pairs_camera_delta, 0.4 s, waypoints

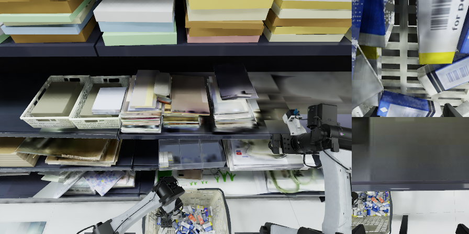R 397 105 674, 1 22 98, 100 1 -1, 95. L -59 644 1156, -4 64 77, 5 77 -64, 68. Camera 882, 0 -65 -76

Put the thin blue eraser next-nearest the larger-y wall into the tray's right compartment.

L: position x=+5 y=+0 z=+0 rotation rx=+0.0 ry=+4.6 rz=+4.5 grip=-3
